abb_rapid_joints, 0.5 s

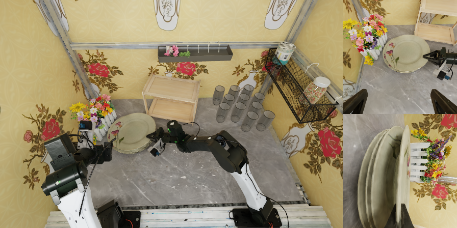R joints 45 134 85 29 -28 -96, 386 186 76, 26 91 -31, 16 28 95, 4. L joints 29 46 73 -70 25 20, 203 336 320, 79 -3 -61, -4 -100 1, 90. Camera -125 61 887, 64 0 -77, -2 -100 -1
T_ROB_R: MoveAbsJ [45.5,134.5,85.4,28.7,-27.5,-95.6], vmax, fine, tool0;
T_ROB_R: g_MoveTo 4.5;
T_ROB_L: MoveAbsJ [29.1,45.9,73.3,-69.9,25.1,19.8], vmax, fine, tool0;
T_ROB_L: g_MoveTo 89.6;

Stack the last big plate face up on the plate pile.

T_ROB_R: MoveAbsJ [46.1,132.2,95.2,4.1,-26.0,-97.8], vmax, fine, tool0;
T_ROB_R: g_MoveTo 31.5;
T_ROB_L: g_MoveTo 90.3;
